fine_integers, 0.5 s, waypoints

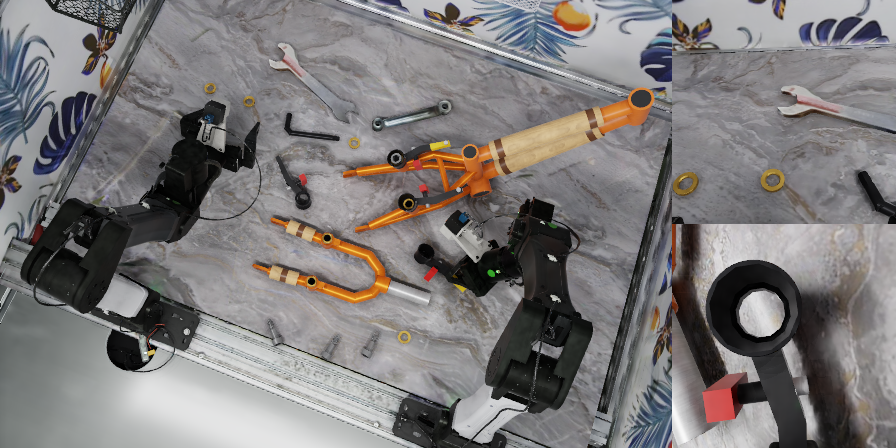R 278 -218 29, -22 50 -83, 79 -41 -46, 11. L 395 278 100, 94 1 -33, 0 -100 -3, 94. Camera 15 -73 1181, 23 8 -97, 35 -94 0
27810,-21810,2878,-22445,-12284,-644,1127,39466,27781,10044,-25404,332,-18023,9392

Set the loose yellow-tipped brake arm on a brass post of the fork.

26792,-6963,11341,-21120,-18185,-5330,0,39473,27787,10070,-25395,329,-18034,9392
